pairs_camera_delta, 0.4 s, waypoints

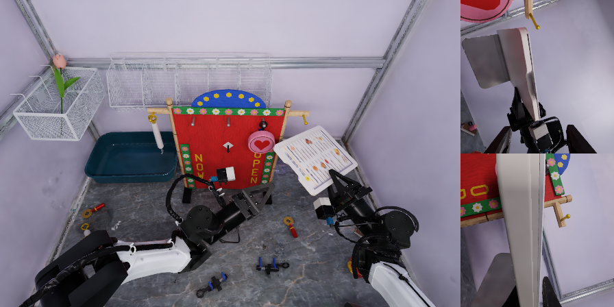R 272 58 657, -48 -78 41, 28 -58 -76, 14. L 96 90 609, 82 -56 13, -5 -29 -96, 54. Camera 817, 2 -67 -75

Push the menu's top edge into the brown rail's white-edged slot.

R: position x=+3 y=-9 z=+0 rotation rx=+1.3 ry=+2.3 rz=+0.2 grip=-14 | L: position x=+40 y=-22 z=-2 rotation rx=-1.8 ry=+6.4 rz=-0.3 grip=+1
